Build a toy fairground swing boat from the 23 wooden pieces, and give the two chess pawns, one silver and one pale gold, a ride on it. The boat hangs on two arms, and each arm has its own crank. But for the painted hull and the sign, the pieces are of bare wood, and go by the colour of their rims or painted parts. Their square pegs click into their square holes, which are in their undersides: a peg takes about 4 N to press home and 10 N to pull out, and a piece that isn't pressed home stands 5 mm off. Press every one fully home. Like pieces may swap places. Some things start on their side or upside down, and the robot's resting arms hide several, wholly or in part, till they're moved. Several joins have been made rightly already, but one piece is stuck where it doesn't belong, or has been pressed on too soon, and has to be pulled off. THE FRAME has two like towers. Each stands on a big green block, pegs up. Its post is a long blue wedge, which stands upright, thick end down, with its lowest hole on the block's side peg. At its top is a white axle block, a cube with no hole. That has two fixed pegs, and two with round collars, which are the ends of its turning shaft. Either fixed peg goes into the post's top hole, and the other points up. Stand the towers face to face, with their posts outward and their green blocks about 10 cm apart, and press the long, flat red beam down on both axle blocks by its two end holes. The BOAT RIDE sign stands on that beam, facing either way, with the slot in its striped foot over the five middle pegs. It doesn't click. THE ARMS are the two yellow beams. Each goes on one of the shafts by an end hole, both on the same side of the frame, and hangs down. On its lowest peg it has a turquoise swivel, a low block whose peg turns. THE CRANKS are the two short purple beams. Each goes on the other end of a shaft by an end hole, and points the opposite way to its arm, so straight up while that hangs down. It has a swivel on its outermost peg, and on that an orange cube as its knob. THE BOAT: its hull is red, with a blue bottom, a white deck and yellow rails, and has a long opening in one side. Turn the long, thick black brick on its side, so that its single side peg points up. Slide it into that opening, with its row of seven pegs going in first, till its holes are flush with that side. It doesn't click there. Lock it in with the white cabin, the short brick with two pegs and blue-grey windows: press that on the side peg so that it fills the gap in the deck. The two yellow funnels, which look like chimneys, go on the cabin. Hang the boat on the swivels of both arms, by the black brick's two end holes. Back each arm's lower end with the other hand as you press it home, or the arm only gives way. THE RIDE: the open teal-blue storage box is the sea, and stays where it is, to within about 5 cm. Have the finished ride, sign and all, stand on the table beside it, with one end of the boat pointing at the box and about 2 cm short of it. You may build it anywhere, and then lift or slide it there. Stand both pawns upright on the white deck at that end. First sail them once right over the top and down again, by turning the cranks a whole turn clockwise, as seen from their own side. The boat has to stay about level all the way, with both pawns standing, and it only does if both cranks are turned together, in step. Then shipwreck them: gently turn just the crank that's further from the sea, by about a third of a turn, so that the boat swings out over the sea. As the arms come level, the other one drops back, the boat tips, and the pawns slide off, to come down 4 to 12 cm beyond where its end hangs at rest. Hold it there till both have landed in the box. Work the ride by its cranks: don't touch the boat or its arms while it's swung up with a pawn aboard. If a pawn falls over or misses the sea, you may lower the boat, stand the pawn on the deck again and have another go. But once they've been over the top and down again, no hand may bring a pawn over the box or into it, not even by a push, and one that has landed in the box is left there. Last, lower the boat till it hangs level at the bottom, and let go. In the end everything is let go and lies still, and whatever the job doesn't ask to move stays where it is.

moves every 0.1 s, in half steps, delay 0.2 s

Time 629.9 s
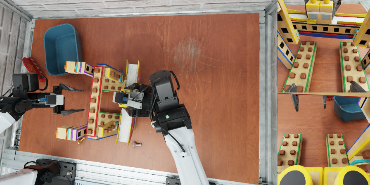C579 R466637261414549515514495599063 L425640258592539504502504400067

L507502490488504497500
L507502488488504497500
L509502489488504497500
L509502491490502497500
L509502491490502497500
L507502490488504497500
L507504488488504497500
L509502487488504497500
L509502489490504497500
L507502490490502497500
L507502490488502497500
